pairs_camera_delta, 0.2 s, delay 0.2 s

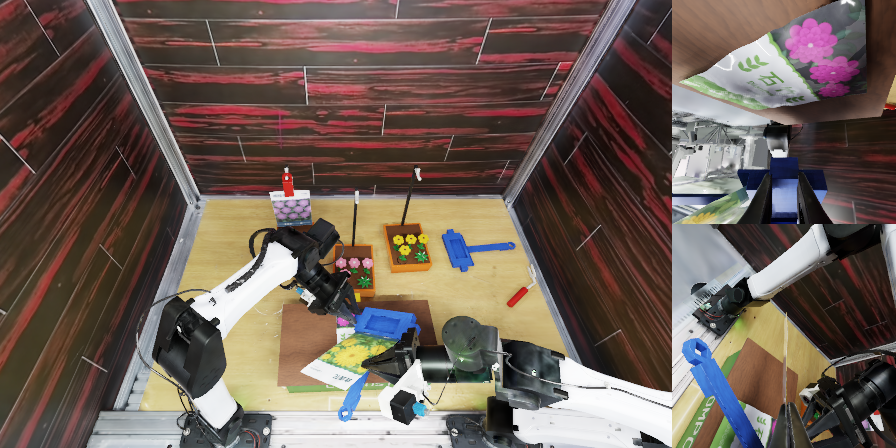R 58 246 588, -92 17 36, -23 -96 -15, 2. L 38 203 746, 64 71 29, 48 -67 57, 20. Camera 914, 0 -63 -78

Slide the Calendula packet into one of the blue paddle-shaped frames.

R: position x=+24 y=+22 z=+18 rotation rx=+7.2 ry=-2.2 rz=-12.1 grip=-2 | L: position x=+1 y=-1 z=-1 rotation rx=-0.2 ry=+0.5 rz=-0.2 grip=-12
